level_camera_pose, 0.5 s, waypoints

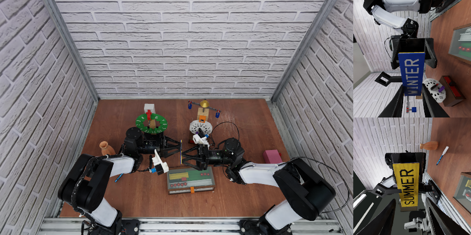R 33 684 333, -100 1 -1, 1 100 -3, 60. L 7 681 380, 100 0 0, 0 100 -1, 33. Camera 896, 0 79 62, 100 0 0
R508671333400501499501600497060 L502670345600500500500600499033

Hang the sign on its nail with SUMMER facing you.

R505670334400500501500600498060 L502670345600501501499600498028
